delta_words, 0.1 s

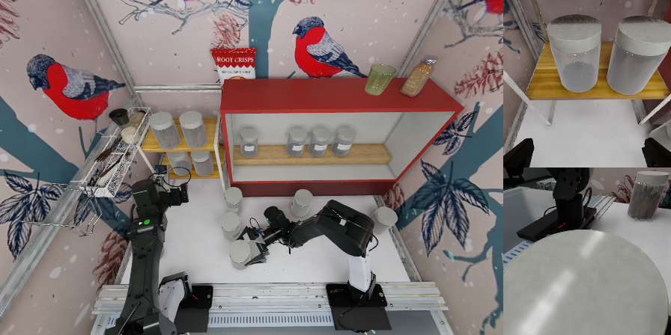R -34 810 261, -87 27 -42, -43 2 90, 91. L -291 626 443, -1 44 90, 100 0 1, 92. Camera 883, 0 76 65, 100 0 0

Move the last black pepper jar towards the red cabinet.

R left 16 up 3 away 4 tipaway 2 cw 2 tipleft 1 open 1 L right 0
